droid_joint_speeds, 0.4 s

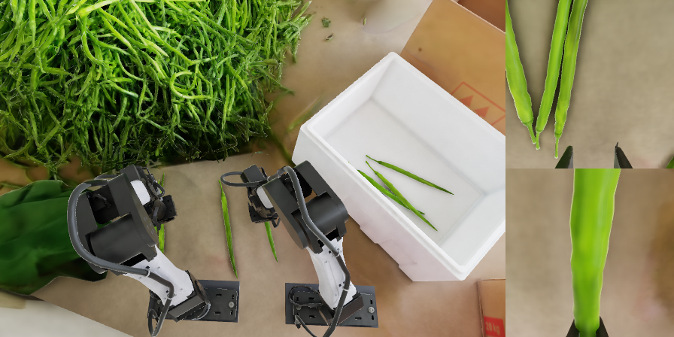R joints 33 128 53 -16 0 19, 257 1 56, 1 1 -100, 24 -97 -1, 9. L joints 31 112 43 -22 1 8, 228 305 105, 1 -1 -100, 39 -92 1, 29. Camera 46 23 1030, 35 2 -94, 3 -100 -1

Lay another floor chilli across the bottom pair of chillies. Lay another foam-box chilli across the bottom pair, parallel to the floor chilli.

[0.00, 0.18, 0.02, 0.16, 0.00, -0.01, 0.68, 0.44, 0.53, 0.64, -0.10, 0.00, 0.34, 0.68]
